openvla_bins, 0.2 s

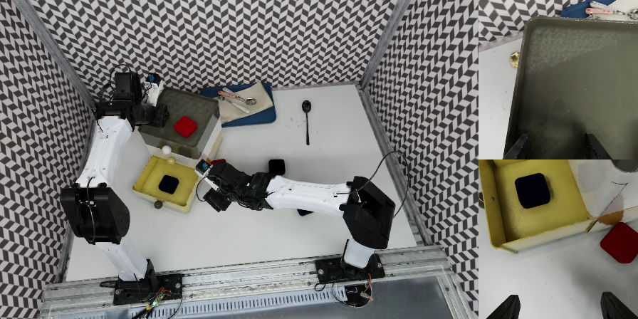R -78 93 894, -51 5 86, 58 -72 39, 68. L -253 -144 916, 17 -14 98, 96 23 -13, 43. Camera 942, -2 -49 -87

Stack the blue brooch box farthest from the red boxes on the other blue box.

145 131 127 128 133 135 184 128 128 128 128 128 128 119
